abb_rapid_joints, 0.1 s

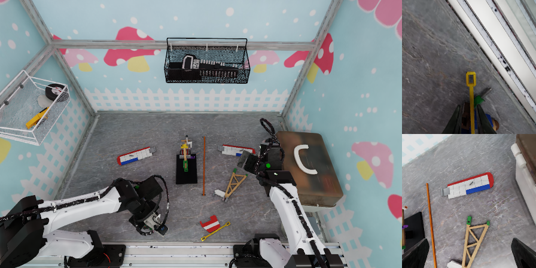R joints 1 61 46 -31 -3 25, 310 -293 168, 69 5 -73, -26 -91 -31, 99. L joints -52 77 42 -50 14 73, 103 107 48, -14 -22 -96, -81 59 -2, 19. Camera -117 -75 883, 63 -1 -78, 0 -100 1
T_ROB_R: MoveAbsJ [0.7,60.7,45.6,-31.2,-2.8,24.6], vmax, fine, tool0;
T_ROB_R: g_MoveTo 99.2;
T_ROB_L: MoveAbsJ [-52.2,77.0,42.2,-49.5,14.0,73.4], vmax, fine, tool0;
T_ROB_L: g_MoveTo 19.0;

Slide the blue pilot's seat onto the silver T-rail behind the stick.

T_ROB_L: MoveAbsJ [-52.3,78.9,39.7,-46.2,14.1,72.6], vmax, fine, tool0;
T_ROB_L: g_MoveTo 18.4;
